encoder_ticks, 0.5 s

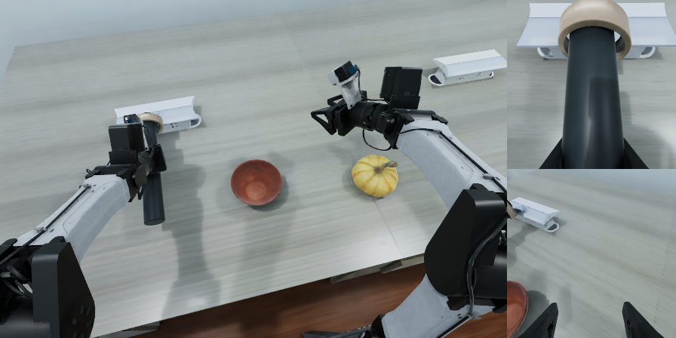R joints -16 108 85 -16 -40 -27, 519 -290 216, 75 44 -48, 50 -87 -2, 63. L joints -10 121 87 -11 -8 -8, 561 177 100, 71 1 -70, 1 -100 -1, 45. Camera 101 -12 701, 50 -12 -86, -23 -97 0
1863,3274,3012,1865,1598,1744,63,1938,3426,3038,1925,1962,1961,45

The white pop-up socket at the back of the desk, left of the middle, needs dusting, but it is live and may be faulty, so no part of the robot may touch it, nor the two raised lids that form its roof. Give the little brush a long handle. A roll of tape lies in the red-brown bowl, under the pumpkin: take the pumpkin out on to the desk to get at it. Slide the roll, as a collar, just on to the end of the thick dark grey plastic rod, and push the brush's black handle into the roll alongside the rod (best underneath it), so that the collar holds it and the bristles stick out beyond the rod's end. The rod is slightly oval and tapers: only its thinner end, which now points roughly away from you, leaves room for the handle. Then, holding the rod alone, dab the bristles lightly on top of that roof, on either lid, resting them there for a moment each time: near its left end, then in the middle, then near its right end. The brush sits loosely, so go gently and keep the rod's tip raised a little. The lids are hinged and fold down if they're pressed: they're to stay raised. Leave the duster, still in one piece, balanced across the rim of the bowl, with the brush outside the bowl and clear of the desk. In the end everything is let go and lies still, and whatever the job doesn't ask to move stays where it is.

1863,3274,3012,1865,1598,1744,64,1939,3422,3033,1926,1964,1964,0
